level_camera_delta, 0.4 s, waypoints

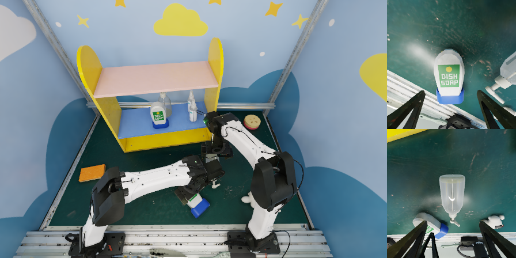R 114 666 373, 0 100 -1, 100 0 -2, 92. L 3 713 232, -5 100 7, 75 -1 66, 92. Camera 800, 1 78 63, 100 -2 0

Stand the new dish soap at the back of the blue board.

R500520499500500499501 L496516500501500500500
